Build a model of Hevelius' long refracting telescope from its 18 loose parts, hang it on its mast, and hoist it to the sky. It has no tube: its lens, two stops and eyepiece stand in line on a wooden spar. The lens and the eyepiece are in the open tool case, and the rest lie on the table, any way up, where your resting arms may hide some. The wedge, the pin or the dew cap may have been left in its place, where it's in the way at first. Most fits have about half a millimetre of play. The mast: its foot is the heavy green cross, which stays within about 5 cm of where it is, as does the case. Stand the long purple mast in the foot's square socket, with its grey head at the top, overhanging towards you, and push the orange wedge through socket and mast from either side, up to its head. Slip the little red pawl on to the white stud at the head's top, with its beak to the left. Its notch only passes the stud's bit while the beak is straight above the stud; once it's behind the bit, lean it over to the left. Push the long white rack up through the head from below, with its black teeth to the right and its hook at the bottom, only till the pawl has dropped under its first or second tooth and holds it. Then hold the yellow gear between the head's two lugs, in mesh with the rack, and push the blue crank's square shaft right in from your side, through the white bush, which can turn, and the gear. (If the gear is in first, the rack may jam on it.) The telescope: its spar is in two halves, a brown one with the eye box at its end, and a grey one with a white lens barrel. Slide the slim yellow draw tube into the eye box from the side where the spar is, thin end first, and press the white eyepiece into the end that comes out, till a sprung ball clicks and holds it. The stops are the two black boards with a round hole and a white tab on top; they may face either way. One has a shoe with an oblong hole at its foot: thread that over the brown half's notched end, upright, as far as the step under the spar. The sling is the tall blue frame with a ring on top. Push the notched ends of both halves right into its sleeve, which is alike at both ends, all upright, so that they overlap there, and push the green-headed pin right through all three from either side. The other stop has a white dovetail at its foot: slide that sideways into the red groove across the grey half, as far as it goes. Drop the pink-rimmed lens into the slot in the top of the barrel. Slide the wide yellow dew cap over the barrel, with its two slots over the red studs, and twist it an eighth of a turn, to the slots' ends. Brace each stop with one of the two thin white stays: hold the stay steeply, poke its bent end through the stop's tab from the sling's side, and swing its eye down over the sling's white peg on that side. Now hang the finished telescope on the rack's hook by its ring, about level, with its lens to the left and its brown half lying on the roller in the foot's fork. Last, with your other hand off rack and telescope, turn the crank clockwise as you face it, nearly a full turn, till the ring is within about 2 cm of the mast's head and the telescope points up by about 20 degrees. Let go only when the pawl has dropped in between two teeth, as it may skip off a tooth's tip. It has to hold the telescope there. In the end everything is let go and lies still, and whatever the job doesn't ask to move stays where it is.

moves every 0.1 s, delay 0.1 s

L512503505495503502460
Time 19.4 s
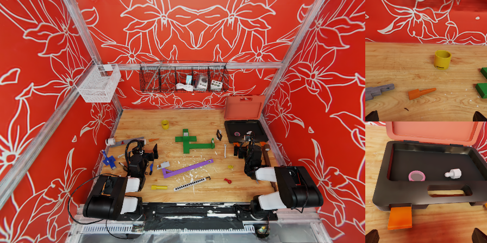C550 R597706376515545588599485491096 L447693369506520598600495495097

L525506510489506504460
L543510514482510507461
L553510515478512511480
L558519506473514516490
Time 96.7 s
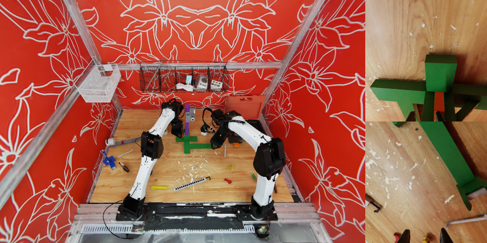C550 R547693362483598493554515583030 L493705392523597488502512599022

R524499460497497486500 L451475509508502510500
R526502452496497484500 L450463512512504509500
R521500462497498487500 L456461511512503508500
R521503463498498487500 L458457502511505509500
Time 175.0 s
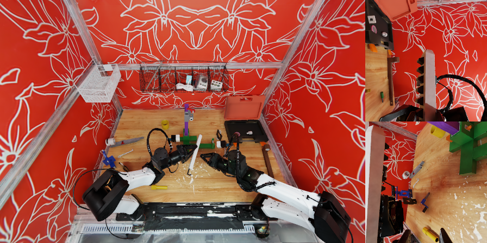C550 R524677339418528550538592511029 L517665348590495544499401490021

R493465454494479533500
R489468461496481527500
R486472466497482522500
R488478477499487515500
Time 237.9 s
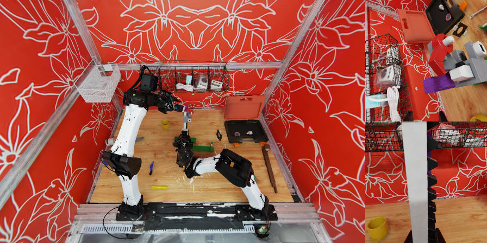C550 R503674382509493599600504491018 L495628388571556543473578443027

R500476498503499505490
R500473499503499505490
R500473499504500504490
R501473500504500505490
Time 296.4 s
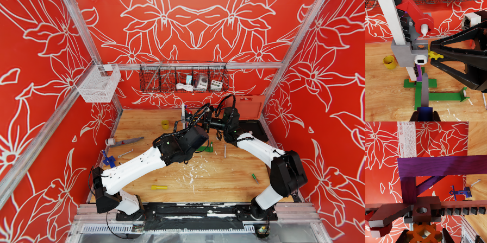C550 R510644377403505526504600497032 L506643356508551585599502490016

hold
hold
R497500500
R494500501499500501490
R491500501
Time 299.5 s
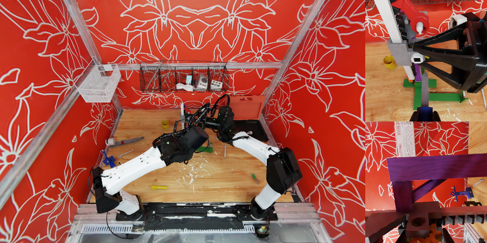C550 R505644378404505526504600495032 L506643356508551586599502490016

R504494501
R504495500
R503496500
R502497500
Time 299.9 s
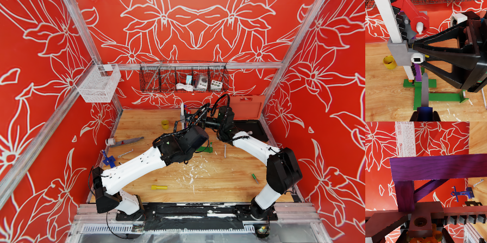C550 R505644378403505526504600495032 L506643356508551586599502490016

R502497499
R502497499
R502499499
R502501499
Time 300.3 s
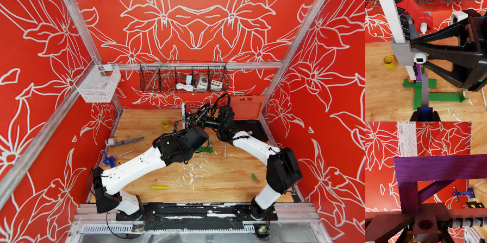C550 R505643378403504525503600496032 L506643356508551586599502490015

R502501499
R502501499
R502501499
hold
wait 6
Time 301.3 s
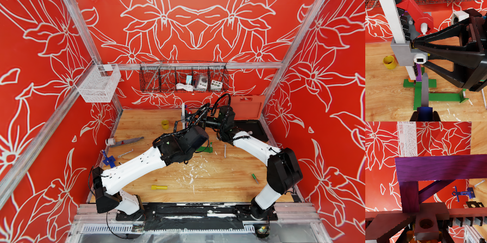C550 R505643378403504525503600496032 L506643356508551586599502490016

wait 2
R499502501
R498503501
R496503500
R495504499
R495504499
R495504499
R496503500
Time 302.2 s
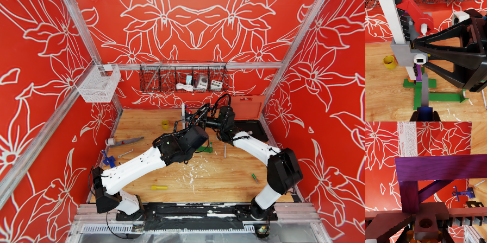C550 R505643378403504526503600497032 L506643356508551586599502490016

R496503500
R497504500
R497504500
R497504500
R497503500
R497503500
R498502501
R499502501
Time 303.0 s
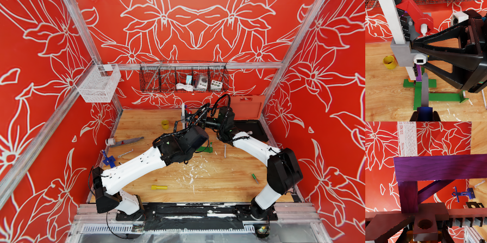C550 R505643377403504526503600497032 L506643356508551586599502490016

R499502501
R499502501
R499502501
R499502501
R499502501
R499502501
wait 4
L498500503
L496501506501499500490
L495501507
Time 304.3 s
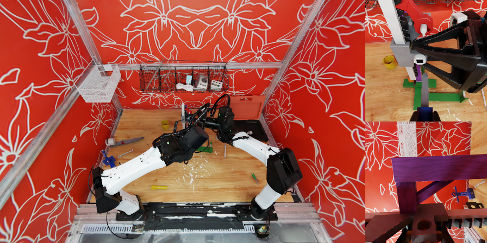C550 R504643378403504526503600497032 L506643356508551586599501490016

L495502508
L495502510
L496502509
L498502509
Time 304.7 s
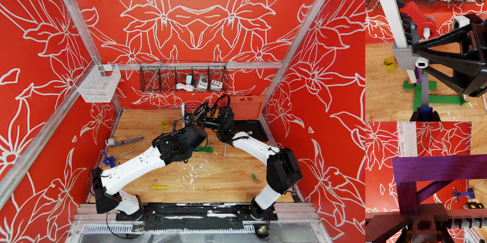C550 R504643378403504526503600497032 L505642358508550586600500490015

L499503509
L499503508
L500504506
L500504504
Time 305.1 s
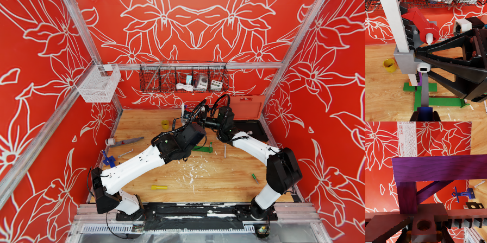C550 R504643378403504526503600497032 L505642359508550586600500490015

L500504504
L500504504
L500504504
L500504504
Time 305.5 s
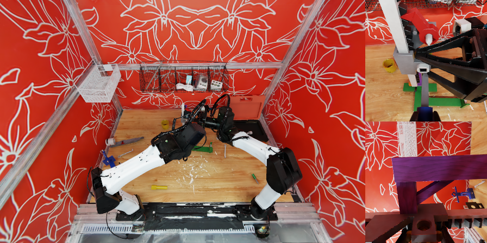C550 R504643378403504526503600497032 L505642359509550586599500490016

L501504503
L501504502
L501504501
L501503501
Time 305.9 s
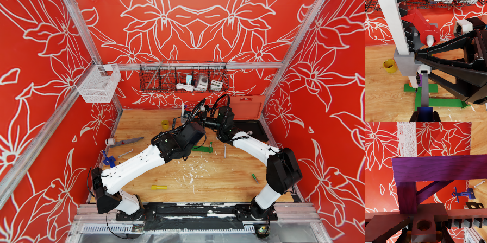C550 R504643378403504526503600496032 L505642360508550586599501490015

L500502500
hold
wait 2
L499500500501500499490
L498500500
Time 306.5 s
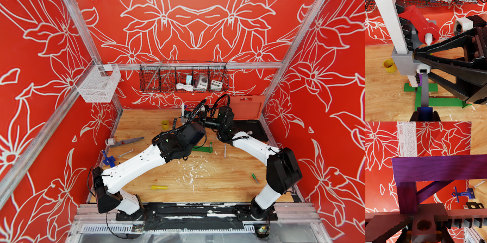C550 R504643378403504526503600496032 L505643360508550586599502490015

L498498499
L498494499
L499493499
L498493499
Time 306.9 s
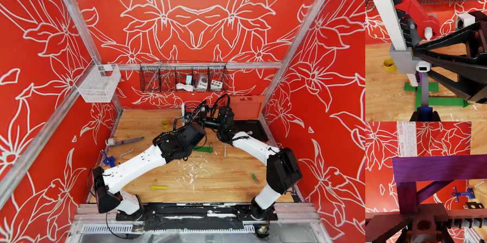C550 R504643378403504526503600496032 L505644360508551586599502490016

L498493499
L498494499
L498494499
L499496499
L499498500
hold
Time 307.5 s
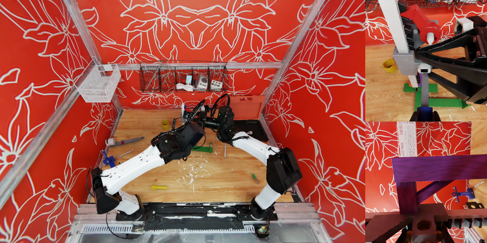C550 R504643378403504526503600496032 L505643360509550586599501490016

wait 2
L500500502
L500500504
L501500506
L502500506
L503500506
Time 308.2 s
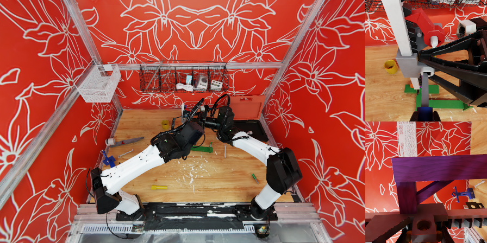C550 R504643378403504526503600496032 L504643361508549587600501490016

L504500506
L504500505
L504500504
L504500503
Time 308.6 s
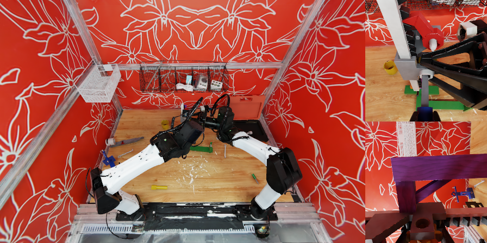C550 R504644378403504526503600496032 L503642362508549586599501490016

L504500503
L504500503
L504500503
L504500503
L503500502
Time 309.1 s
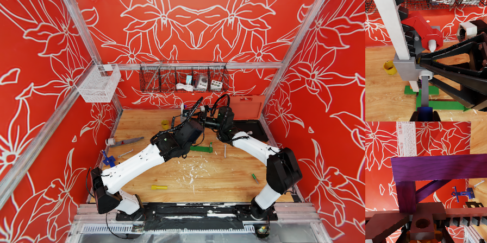C550 R504644378403504526503600496032 L504643363508550586599501490016

L502500501
L502500500
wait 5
R501499501
R501498502
R501498502
R501498502
R500498501
R500498501
R500498501
R500498501
hold
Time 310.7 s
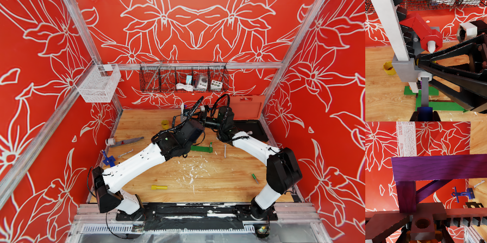C550 R504643378404504526503600496032 L504643363508550586600501490015

hold
hold
L500500500499501497508
L500500500499501493500
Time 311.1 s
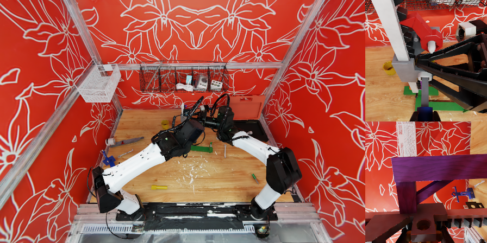C550 R504643378403504526503600496032 L504643363509550586599500490016

L500500500498501488500
L500500499498501485500
L500500498498501482500
L500500497498501481500
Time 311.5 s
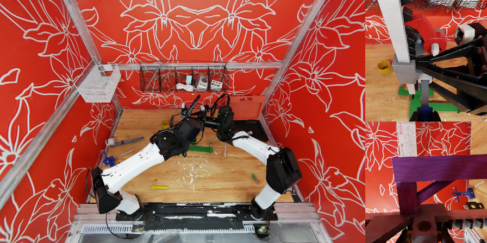C550 R504643378403504526503600496032 L505643364514550586599491489016

L500500497497501480500
L501500497497501480500
L501500497497501481500
L501500497497501481500
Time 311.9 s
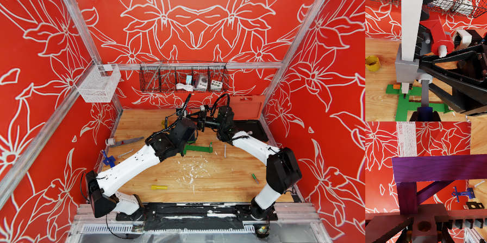C550 R504643378403504525503600496032 L505643364522548585596474489016

L501500498497501480500
L501500498497501480500
L501500498497501480500
L502500497497501481500
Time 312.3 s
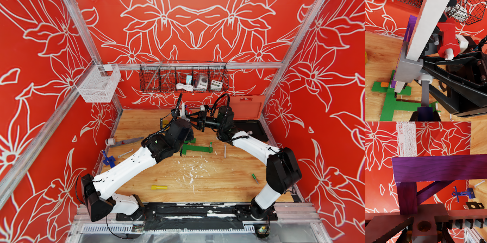C550 R504643378403504525503600496032 L505643364530546584590458490016

L502500497497501481500
L501499498497501480500
L501499498497501480500
L501499497497501480500
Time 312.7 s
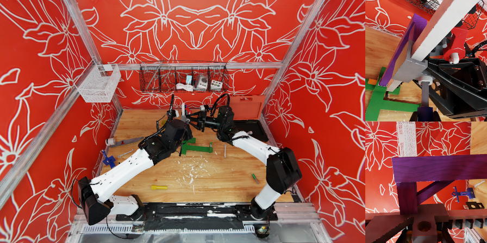C550 R504643378403504525503600496032 L505643364537542583582444491016

L501499497497501480500
L501499497497501480500
L502499499498501484500
L502499501498501488500
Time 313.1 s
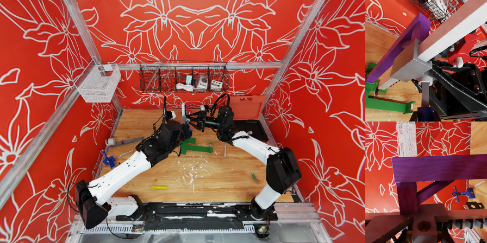C550 R504643378403504525503600496032 L505643365543537583573432493016

L502499503499501492500
L502499504499502494500
L502499505500501495500
L502499506500501496500
